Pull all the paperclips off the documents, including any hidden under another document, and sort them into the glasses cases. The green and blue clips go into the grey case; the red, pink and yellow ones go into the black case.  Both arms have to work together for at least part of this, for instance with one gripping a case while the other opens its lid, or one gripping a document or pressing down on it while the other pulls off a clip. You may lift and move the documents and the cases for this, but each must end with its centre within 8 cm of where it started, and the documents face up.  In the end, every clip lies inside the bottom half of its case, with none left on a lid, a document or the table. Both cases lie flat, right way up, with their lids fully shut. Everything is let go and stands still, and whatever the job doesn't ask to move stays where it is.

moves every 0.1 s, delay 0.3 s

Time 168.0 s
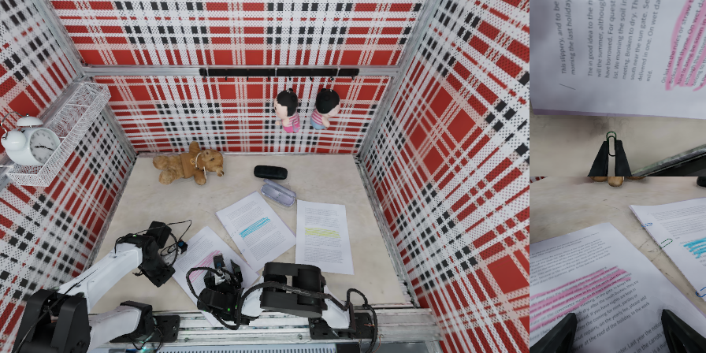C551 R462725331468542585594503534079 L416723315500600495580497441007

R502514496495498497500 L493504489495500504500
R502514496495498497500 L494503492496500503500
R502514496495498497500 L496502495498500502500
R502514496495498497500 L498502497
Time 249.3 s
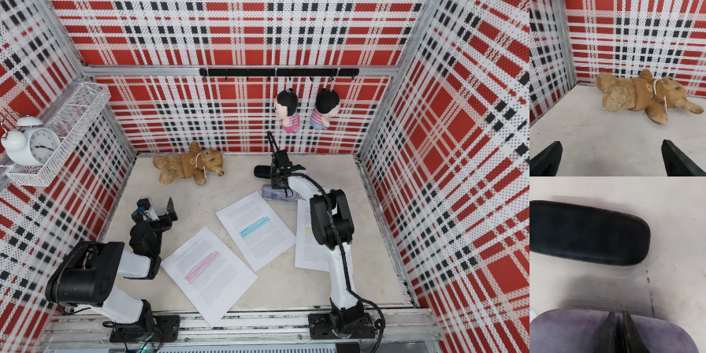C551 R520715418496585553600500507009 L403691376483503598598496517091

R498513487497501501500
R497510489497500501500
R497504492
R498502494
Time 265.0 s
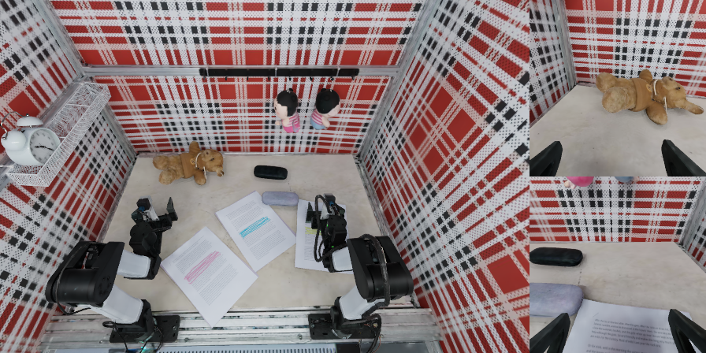C551 R557700382497521598600499503092 L403691376483503598598496517091

hold
hold
hold
hold
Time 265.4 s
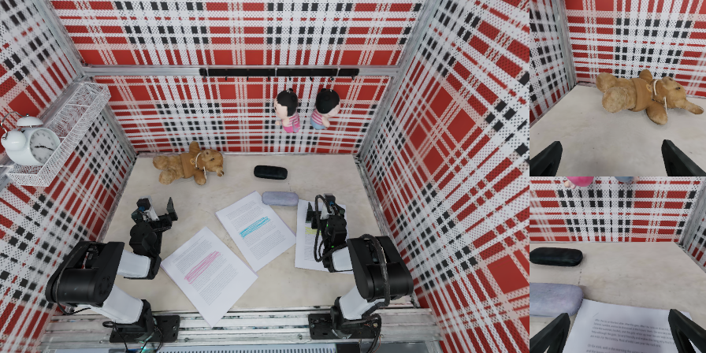C551 R557700382497521598600499503092 L403691376483503598598496517091

done
